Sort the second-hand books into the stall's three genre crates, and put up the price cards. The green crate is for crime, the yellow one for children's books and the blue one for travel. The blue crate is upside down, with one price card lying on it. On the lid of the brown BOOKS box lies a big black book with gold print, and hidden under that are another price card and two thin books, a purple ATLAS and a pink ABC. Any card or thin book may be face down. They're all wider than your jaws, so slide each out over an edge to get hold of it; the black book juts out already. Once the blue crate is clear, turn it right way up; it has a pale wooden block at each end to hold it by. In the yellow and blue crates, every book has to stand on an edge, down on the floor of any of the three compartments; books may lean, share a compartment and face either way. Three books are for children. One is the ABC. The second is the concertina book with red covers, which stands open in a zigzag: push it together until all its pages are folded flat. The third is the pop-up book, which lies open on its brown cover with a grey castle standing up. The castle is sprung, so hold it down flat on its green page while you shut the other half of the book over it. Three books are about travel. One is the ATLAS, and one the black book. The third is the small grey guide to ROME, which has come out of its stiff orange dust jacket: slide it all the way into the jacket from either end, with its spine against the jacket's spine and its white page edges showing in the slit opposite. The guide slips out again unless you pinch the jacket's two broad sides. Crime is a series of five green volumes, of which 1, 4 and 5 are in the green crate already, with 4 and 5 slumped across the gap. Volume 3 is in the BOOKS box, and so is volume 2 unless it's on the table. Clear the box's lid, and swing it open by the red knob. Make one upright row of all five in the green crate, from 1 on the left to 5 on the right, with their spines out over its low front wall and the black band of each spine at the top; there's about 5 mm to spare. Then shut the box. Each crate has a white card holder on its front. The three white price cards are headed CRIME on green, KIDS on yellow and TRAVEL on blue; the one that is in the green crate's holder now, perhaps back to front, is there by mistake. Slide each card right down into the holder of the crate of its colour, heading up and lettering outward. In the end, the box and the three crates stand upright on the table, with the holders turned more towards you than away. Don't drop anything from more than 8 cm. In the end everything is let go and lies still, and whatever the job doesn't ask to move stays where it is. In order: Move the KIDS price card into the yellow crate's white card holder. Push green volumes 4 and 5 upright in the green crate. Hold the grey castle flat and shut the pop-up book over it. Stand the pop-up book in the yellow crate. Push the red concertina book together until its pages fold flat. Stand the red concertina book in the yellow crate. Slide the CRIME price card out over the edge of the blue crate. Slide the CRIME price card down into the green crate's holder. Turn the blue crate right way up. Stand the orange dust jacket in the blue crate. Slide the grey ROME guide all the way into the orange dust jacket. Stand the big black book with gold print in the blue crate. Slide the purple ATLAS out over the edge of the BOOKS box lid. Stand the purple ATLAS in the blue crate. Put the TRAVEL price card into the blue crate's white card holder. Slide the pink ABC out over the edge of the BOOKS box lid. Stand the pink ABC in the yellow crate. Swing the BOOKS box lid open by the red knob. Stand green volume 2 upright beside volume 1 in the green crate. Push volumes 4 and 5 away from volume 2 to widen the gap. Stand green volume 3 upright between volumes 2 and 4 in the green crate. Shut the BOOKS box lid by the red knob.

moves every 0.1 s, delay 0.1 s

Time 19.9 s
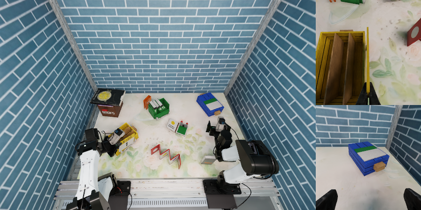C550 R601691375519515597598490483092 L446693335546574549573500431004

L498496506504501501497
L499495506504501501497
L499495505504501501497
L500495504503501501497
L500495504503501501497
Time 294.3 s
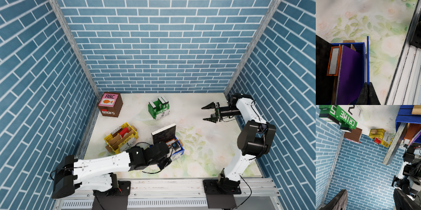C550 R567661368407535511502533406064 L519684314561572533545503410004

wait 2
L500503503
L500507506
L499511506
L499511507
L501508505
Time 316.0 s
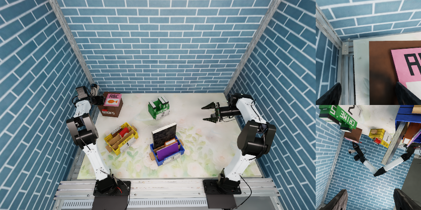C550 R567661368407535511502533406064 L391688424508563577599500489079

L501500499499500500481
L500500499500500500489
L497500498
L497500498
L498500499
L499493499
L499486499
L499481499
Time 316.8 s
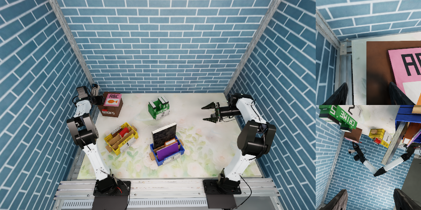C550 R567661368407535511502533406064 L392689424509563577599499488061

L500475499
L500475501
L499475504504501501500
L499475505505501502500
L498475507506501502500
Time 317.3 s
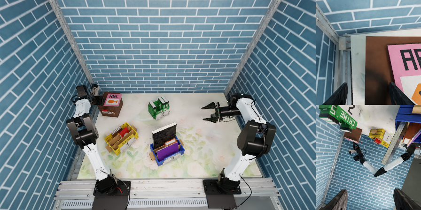C550 R567661368407535511502533406064 L392689422510567573599497490061

L498475508507501502500
L498474508508501503500
L499478508507501502500
L500482506506501502500
L500484505505501501500
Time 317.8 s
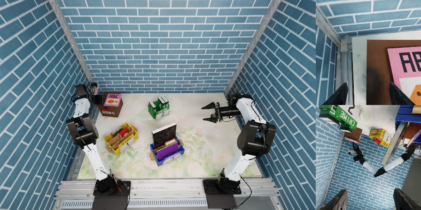C550 R567661368407535511502533406064 L392686423509566574599498490061

L500488503504501501500
L501491501
L502494500
L501497500
hold
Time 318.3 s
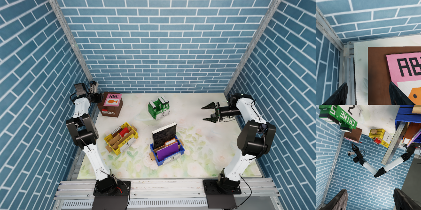C550 R567661368407535511502533406064 L391682424508563577599500489061

L500504499
L500504499
L500504499
L501504499
L500504499
L500504499
L500504499
L501504499
L503500504501501504500
L506496509503501509500
L508492513505501514500
L511489517506500517500
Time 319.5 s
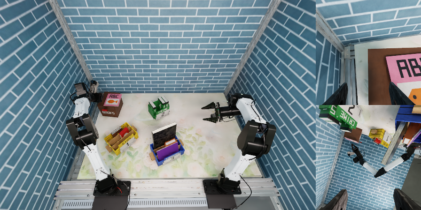C550 R567661368407535511502533406064 L392681425507562578599504488061

L513487518507500520500
L510483517508498521500
L510481517509497524500
L510479518510496526500
L513480518510495528495
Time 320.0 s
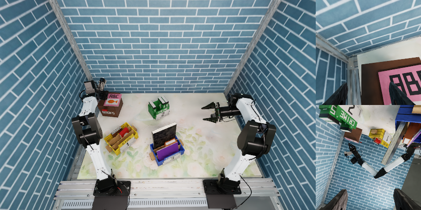C550 R567661368407535511502533406064 L400678432497556582595527485061

L515480518510495528495
L515482515509493528494
L513482513509492527500
L510484509509491525495
L509486506508491524500
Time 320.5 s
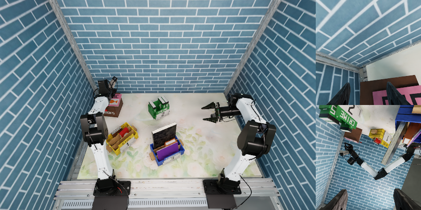C550 R567661368407535511502533406064 L411674439481545587582557488053

L508487504508490522495
L509487502508489522500
L511489500508489521495
L513491498507488521500
L514494496506487520494
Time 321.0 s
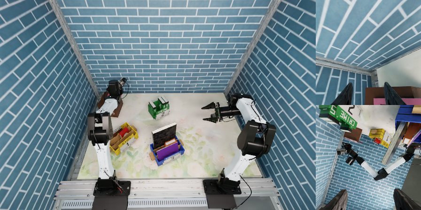C550 R567661368407535511502533406064 L419671441466532588564577497046

L513496494506487519500
L513501492505486518494
L512508490504485518500
L512512488502485517495
L513518487501485515500
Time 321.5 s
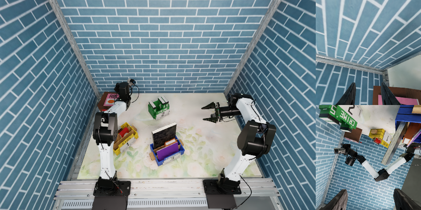C550 R567661368407535511502533406064 L428667439452516586544589508037

L515528483499484516500
L518533478498483516500
L518543468495479518500
L518548459493475519500
L506551453490472519500
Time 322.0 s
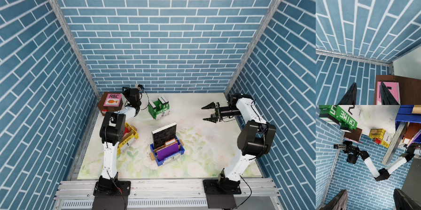C550 R567661368407535511502533406064 L439672432439505579523597512035

L494552449488469517500
L479543458489472512500
L471533468492475508500
L476523479495482505500
L482519486497488503500
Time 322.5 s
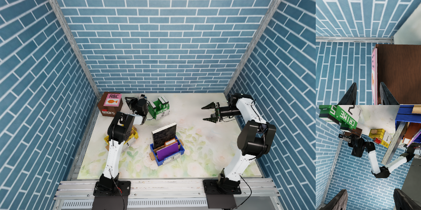C550 R567661368407535511502533406064 L440684418420500560502600504035

L489519491497492502500
L492520493497495501500
L494521495496496501500
L494522495496496501500
L495520496496497501500
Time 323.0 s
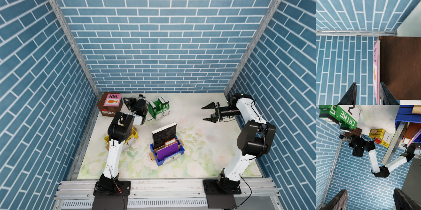C550 R567661368407535511502533406064 L438684417417498555501600504035

L496514497497498500500
L497505498
L499498500
L500498500
L501498501
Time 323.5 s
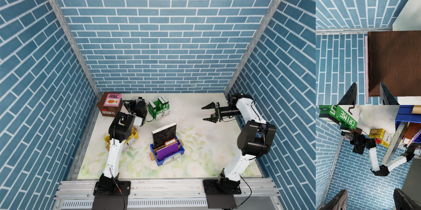C550 R567661368407535511502533406064 L436689415415500553500600500035

L501497501
L501496501
L501496501
L501495500
L500495500
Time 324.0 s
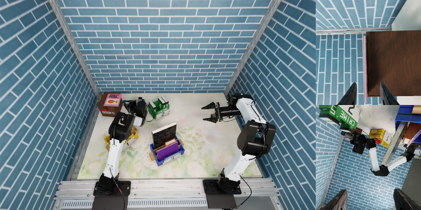C550 R567661368407535511502533406064 L436690415415500553500600500035

L500495500
L493495505
L486494509
L478494514
L475493518502500500500
L479494519
L483498519
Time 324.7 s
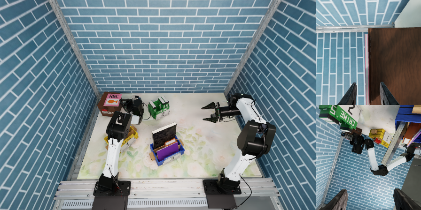C550 R567661368407535511502533406064 L430689417414500551500600500035

L493504514499503501500
L499509511497503502500
L503512508497502502465
L504512507497502502465
L504510506497502501486
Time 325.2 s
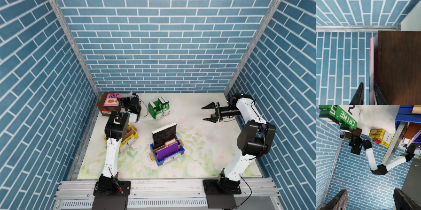C550 R567661368407535511502533406064 L425686421414499551501600503010

L503507506
L503504505
L502502503
L502501501
hold
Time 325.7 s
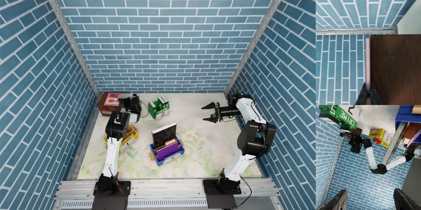C550 R567661368407535511502533406064 L425688422415500552500600501005

L501492500
L500484500
L499477499
L500471499
L500472498
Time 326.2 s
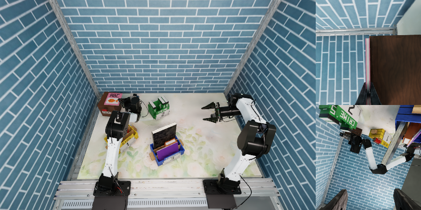C550 R567661368407535511502533406064 L425688422415500553500600499005

L500473498
L499474497504500499496
L499474497505500499496
L500474497505500499496
L500476497505500499496
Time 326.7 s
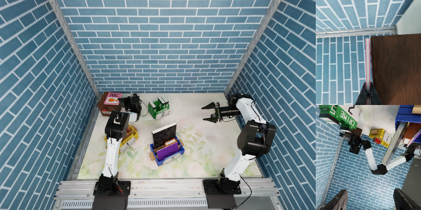C550 R567661368407535511502533406064 L426686422415501553499600497005

L499485498503500499496
L499496499
L500504500
L501507500
L500506500
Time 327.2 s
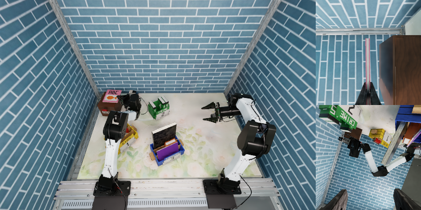C550 R567661368407535511502533406064 L425680422415499553500600501005

L500505500
L500505500
L500505500
L500505500
L500504500
L500504500
L500501503497502500496
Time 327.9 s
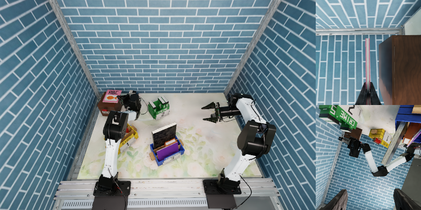C550 R567661368407535511502533406064 L425680422415500553500600501005

L501497506495505500496
L503492508493508500496
L503485509493510499496
L502477508494511498496
L501473507494511497496
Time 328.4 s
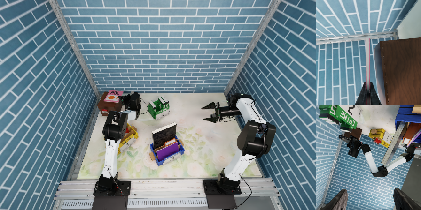C550 R567661368407535511502533406064 L427682424419505559500600491005

L500474505494511496496
L501477504493511495496
L502479503493511494496
L502479501493511493496
L503476500494511492496
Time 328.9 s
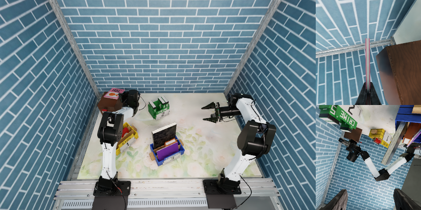C550 R567661368407535511502533406064 L428678426429516569503598480005

L503473498495511491496
L504471496495511490496
L505471494495511489496
L506472492495511488496
L506474490495511487496
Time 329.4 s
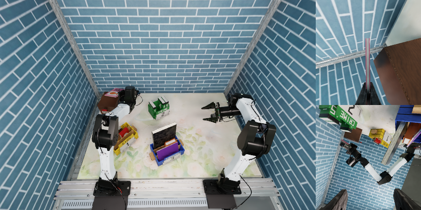C550 R567661368407535511502533406064 L431674425442532575511594469005

L506476486494510486496
L507477484494510486496
L508477481494510485496
L508477479494510484496
L509478475493509483496
